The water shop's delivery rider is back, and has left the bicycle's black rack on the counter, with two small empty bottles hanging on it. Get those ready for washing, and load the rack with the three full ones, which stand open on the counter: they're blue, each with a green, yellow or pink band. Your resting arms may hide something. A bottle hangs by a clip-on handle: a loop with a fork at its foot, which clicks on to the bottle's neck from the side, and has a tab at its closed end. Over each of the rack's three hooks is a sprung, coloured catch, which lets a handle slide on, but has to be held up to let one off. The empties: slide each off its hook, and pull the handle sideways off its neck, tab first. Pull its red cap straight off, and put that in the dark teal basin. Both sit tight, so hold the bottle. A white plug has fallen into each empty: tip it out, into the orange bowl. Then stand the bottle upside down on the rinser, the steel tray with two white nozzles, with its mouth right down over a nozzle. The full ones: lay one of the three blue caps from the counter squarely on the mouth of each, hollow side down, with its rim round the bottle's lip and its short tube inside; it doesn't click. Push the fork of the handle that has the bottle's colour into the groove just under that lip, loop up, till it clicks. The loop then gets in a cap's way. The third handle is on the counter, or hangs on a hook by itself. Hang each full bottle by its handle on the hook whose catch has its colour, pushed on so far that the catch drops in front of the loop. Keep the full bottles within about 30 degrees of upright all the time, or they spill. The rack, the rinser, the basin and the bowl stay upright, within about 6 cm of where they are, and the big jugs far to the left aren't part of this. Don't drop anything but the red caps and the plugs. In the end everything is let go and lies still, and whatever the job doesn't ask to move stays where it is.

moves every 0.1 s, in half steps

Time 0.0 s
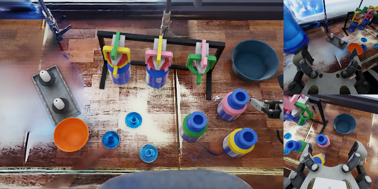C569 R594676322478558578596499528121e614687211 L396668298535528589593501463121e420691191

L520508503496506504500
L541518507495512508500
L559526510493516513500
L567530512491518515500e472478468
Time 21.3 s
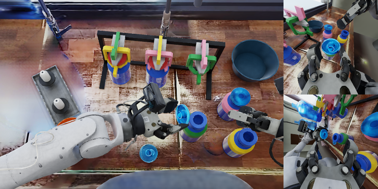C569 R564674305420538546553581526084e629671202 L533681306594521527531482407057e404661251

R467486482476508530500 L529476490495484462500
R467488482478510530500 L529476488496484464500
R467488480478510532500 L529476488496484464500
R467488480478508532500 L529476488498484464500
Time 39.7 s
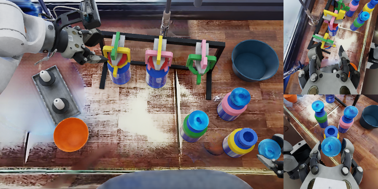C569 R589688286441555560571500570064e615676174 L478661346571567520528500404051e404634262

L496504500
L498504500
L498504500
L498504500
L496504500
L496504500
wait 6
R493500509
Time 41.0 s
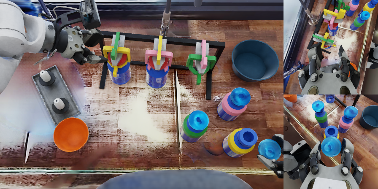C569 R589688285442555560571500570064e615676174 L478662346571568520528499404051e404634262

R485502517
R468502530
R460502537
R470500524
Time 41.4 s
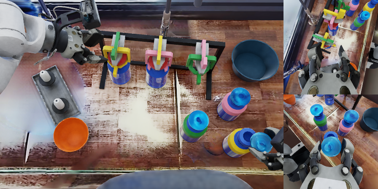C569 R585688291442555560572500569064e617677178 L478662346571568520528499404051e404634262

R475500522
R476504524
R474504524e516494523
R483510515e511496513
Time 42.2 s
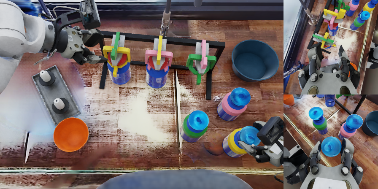C569 R579691296442555560571499570064e619678183 L478662346571568520528499404051e404634262

R500512502
R500510502
R500508500
R500510500
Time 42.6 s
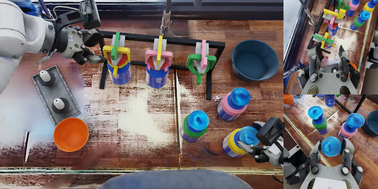C569 R579692296441555560571499570064e618678182 L478662346571568520528499404051e404634262

R502512500
R502512500
R502512500
R502510500
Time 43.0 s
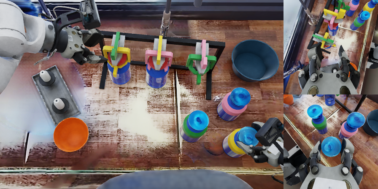C569 R579694296441555560571499570064e618679182 L478662346571568520528499404051e404634262

R502506500e506494500
R502504500
R502504500
R502504500
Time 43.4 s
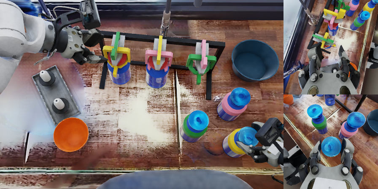C569 R579694296441554560571499570064e618678182 L478662346571568520528499404051e404634262

R502504500
R502504500
R502504500
R502504500
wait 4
R500504500498500498522
R500504500498500498522
R500500500500500500517
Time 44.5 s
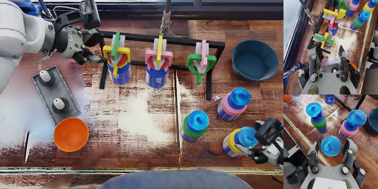C569 R579695296442556559571500570081e619678182 L478662346571568520528499404051e404634262

R498496500
R498496500
R498496500
R498496500
R502488498
R506482494
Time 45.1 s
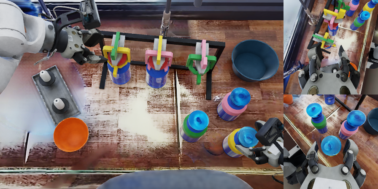C569 R579694296442555560572500570085e619677182 L478662346571568520528499404051e404634262

R511458491
R515436489502502500500
R495442518506506498500
R471462544506508500500
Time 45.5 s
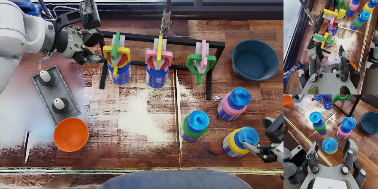C569 R580685297444554563574500567085e621675183 L478662346571568520528499404051e404634262

R463474541
R459480539506502502500
R451484547506506502500
R441486548506504502500
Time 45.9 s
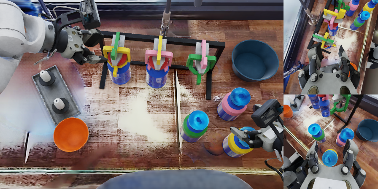C569 R572682306446552567578499563085e624675192 L478662346571568520528499404051e404634262

R439486546506504502500
R435488542506506502500
R434488538506506502500
R432490535508506503482
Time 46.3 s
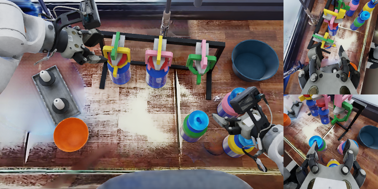C569 R561681315450549572582498558082e625677203 L478662346571568520528499404051e404634262

R430490533508508503482
R426492529506506504488
R422494525506506506500
R421496523508508505500
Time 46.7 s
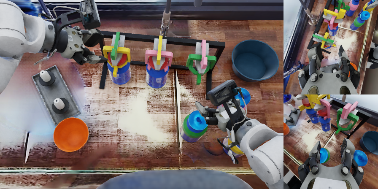C569 R550680320454545577585497552068e620681212 L478662346571568520528499404051e404634262

R419500519506508506500
R419502515506508506500
R419502515506508506500
R417504514504508506500
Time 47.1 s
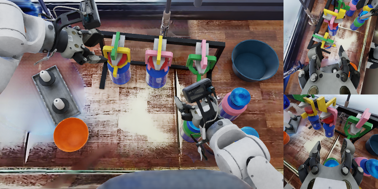C569 R536681324460540583589496545068e610689220 L478662346571568520528499404051e404634262

R442500508
R442500508504502504500
R439502516506508504500
R419506513504508506500
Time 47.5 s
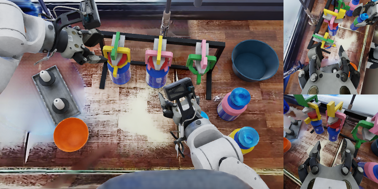C569 R525682327464536586592496540068e600693225 L478662346571568520528499404051e404634262

R444502508502504504500
R444502508504504504500
R439502516506510504500
R417506514504508504500
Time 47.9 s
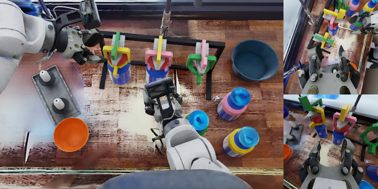C569 R512684330469532590594497533068e588696229 L478662346571568520528499404051e404634262

R444500508502504504500
R448500507504504504500
R449500513506508504500
R440504508504506502500
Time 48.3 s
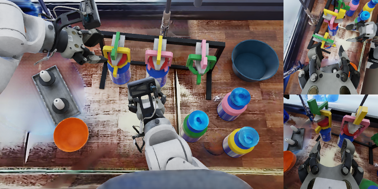C569 R502685332473529592596498529068e577697232 L478662346571568520528499404051e404634262

R452500507502504502500
R460500507502504502500
R476498506
R480498503
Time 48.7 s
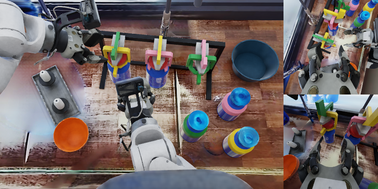C569 R496685333475528593597499526068e570697233 L478662346571568520528499404051e404634262

R484496505502502502500
R482498503e473504492
R482500503e473504490
R486502503500502502500
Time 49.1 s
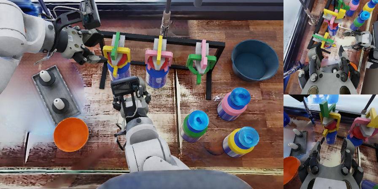C569 R493685334476527593597499525068e566697232 L478662346571568520528499404051e404634262

R488500503
R486500503502502502500
R488500503
R492500501
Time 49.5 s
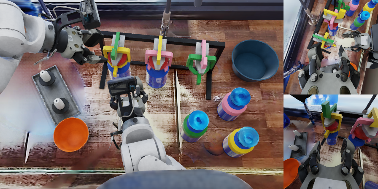C569 R491685335477526594597499524068e564697232 L478662346571568520528499404051e404634262

Re489502493
Re491502493
hold
hold
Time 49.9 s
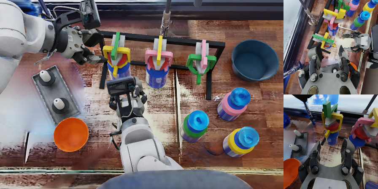C569 R490685334477526594597499524068e563698231 L478662346571568520528499404051e404634262

hold
R495504522 L514514505
R491510545 L529528510
R490512557 L539536509
R488512559 L539536507
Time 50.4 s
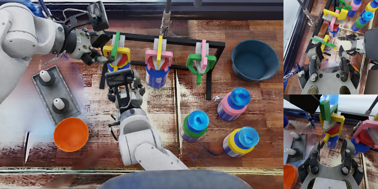C569 R488688343477525594597499524068e560696235 L483666348571568521528500404051e407636264

R491508543 L526526504
R494504528 L516518503
R497500512500500500460 L506508504500500500473
R498498504500502500460 L504504500500500500473
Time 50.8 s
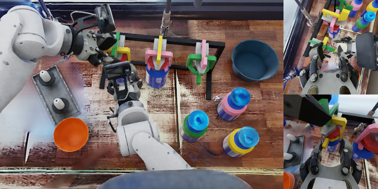C569 R487689347477526594597499524046e558694237 L486669349571568520528500404035e408637265

R500496502500500500460 L502502500500500500482
R500498502500500500463
R500498500500500500474
R502498502500500500490
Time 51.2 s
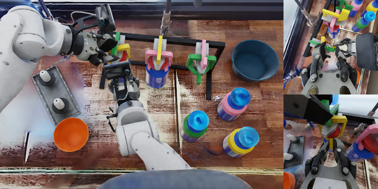C569 R487689347477526594597499524010e558694238 L486669349571568520528500404027e409637265

R502498502500500500490 L502502500500500500507
R502498502500500500490
L502494504
L503486508
R502496500 L503474516
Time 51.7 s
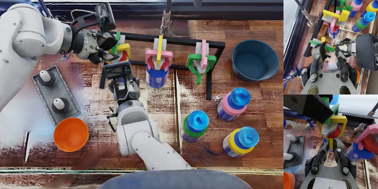C569 R487689348477526594597499524010e558694237 L486668350571568520528499404027e409636266

R500492498 L503466522
R498492474 L503472520
R495490448 L503478516
R487494427 L503484508
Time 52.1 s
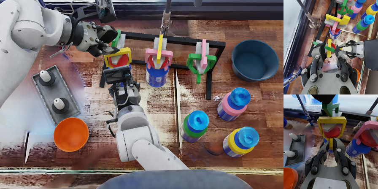C569 R488688343478526594597499523010e559695236 L486664352570568520528499404028e412634268

R485498421 L502490504
R488498447 L502492502
R491492451496496504490 L502494502
R496486446493496509490e497514460 L502494500
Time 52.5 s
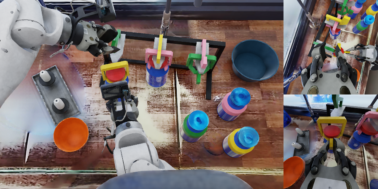C569 R486688332477528593597500524010e561698230 L486664353570568520528499404028e413634268

R499474448487490515490e497512462 L501508490
R503466460481486521490 L501522480
R510458473480486525490 L498528476
R513460479478486526490 L499526480
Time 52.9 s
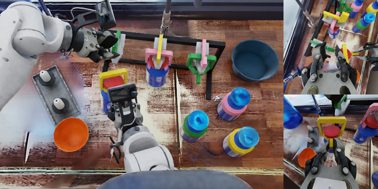C569 R486683322462538585593519533010e561699225 L486667350571567521528500404026e409636266

R513462483476486526490 L499514488500502500524
R513462485476488526490 L499514492498502502524
R509462489478488528490 L494498496498500500516
R507464491478486528490 L488482497
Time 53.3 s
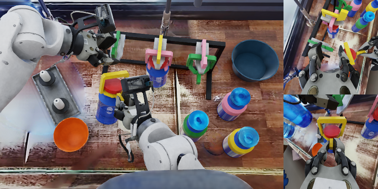C569 R488679319449544573585539536010e560699226 L486669348571568520527499404049e408637265

R510470493478486526490 L469466484506504502500
R510472495478486526490 L456454473512510503500
R508478499487494517490 L469466482508506501500
R506482502487494515490e509494521 L480494473514512501500
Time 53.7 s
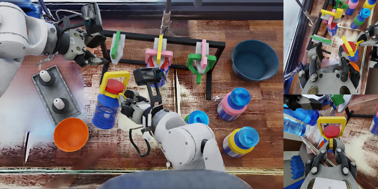C569 R489675317436546561574556536010e558698228 L479663345571568520524504403049e403634261

R502484496479486521490e516494527 L485516457522522505500
R510486501481488517490 L476526447526526506500
R512490505487494513490 L480526445528526504500
R502492502495498508490 L476532443529526508500
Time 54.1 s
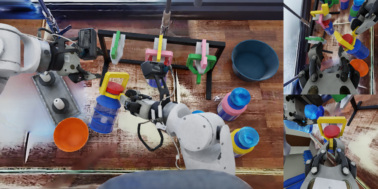C569 R490674316426545549564570533010e561697232 L476667335573565521505526403049e394633252

R498494502e529498514 L474534442529528510500
R498496500e539498517 L476530443529528508500
L480530443526526506500
L480530443526526506500
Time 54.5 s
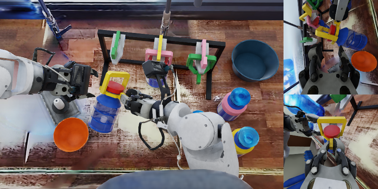C569 R490674317425544549563570533010e565697234 L471673324573565520484545412049e387630242

R496496498 L482528445528526504500
R496494498e523496514 L482526447528526504500
R498496500e529494516 L483526451522522505500
L488518465516516503500e486484471
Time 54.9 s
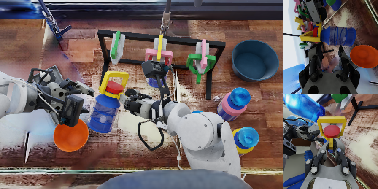C569 R490673316425544549563571533010e568696235 L468677315575564520470559425049e382631234

L490516473512512503500e491484479
L490512475512512503500
Re517496509 L495506482508508501500
Re521494511 L497504492524520506500
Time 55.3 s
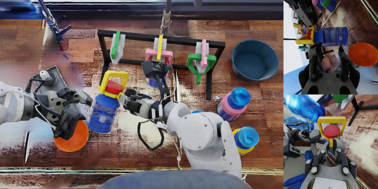C569 R490673316425544549563571533010e570696236 L467680311575563519461566435049e381629230

L500500498545536511500
L500500498559550516500
L500500498567558518500
L500500496571562517500
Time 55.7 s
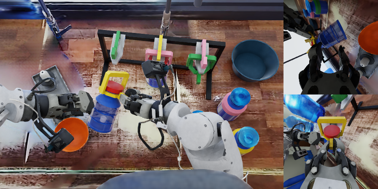C569 R490673317425544550563570533010e571696236 L467680311576563520438578488049e381629230

L500500498571560517500
Re513496507 L498502500563552516500
Re513496507 L500500498553544514500
L500500496533528508540
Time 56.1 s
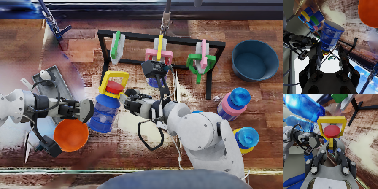C569 R490673317425544550563570533010e573695237 L467680311576562519436565542055e381628230

L498500494516514503540
L495502492516514503540
L493504488520518505535
L495504490512512503523
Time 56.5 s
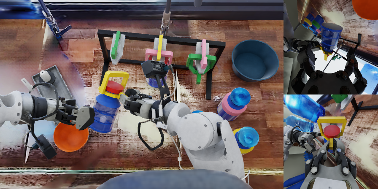C569 R490673317425544550563570533010e573695237 L466680309576562519440557557108e380628228

L495504490510510501511
L497504490516514503500
L495504490514512503500
L497502490514514503500
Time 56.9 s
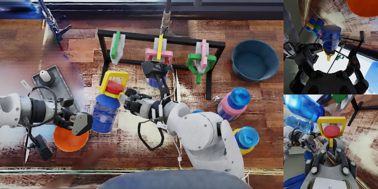C569 R490673317425544550563570533010e573695237 L465680307577562518445549567114e380628227

L495504488516516503500
L497502492510510501500
Re508496505 L498502496
Re508496505
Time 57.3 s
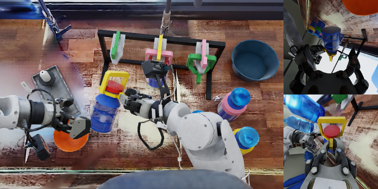C569 R490673317425544550563570533010e573695237 L465681306577561517448545573114e379628226

hold
hold
hold
L514512501500500498500
L526524502498498496500
